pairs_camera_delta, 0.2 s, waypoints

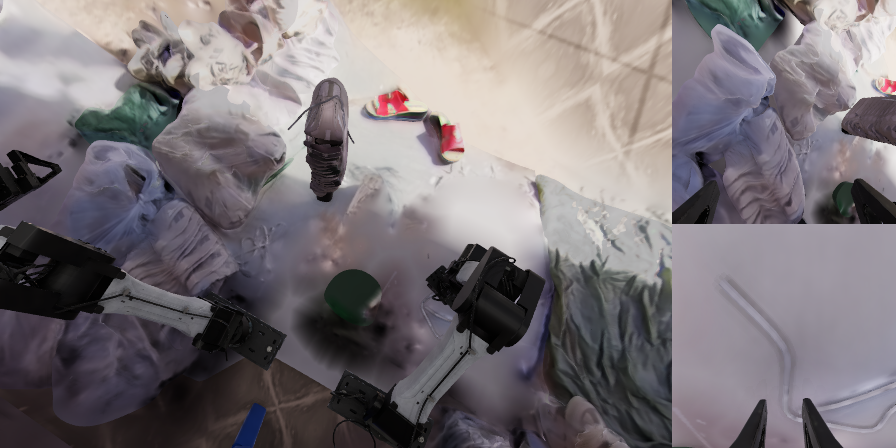R 303 195 976, 1 31 95, 63 74 -25, 27. L -546 -79 600, 13 -28 95, 89 -39 -23, 95. Camera 1034, 0 -33 -94

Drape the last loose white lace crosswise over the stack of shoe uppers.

R: position x=-4 y=+9 z=+1 rotation rx=-1.9 ry=-1.4 rz=+0.6 grip=+1 | L: position x=-1 y=+0 z=+0 rotation rx=-0.1 ry=+0.0 rz=-0.1
